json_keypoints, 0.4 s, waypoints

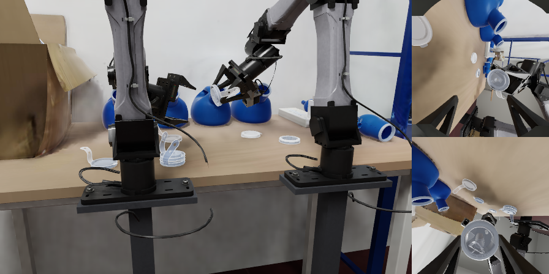R 329 -26 152, 6 78 -62, -89 -24 -39, 61. L 300 72 130, 44 -84 -30, 13 -28 95, 89. Camera -577 173 276, 95 -17 -26, -17 -98 0
{"right": {"points": [321.5, -120.4, 225.9, 364.8, -16.7, 167.6, 293.2, -36.1, 135.7]}, "left": {"points": [247.5, 173.1, 166.0, 307.2, 56.7, 181.4, 293.6, 86.8, 77.8]}}

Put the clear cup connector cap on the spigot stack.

{"right": {"points": [319.0, -113.6, 214.6, 362.3, -3.3, 174.6, 295.4, -6.8, 154.0]}, "left": {"points": [260.3, 168.1, 165.3, 322.0, 62.9, 215.5, 312.3, 62.2, 106.3]}}
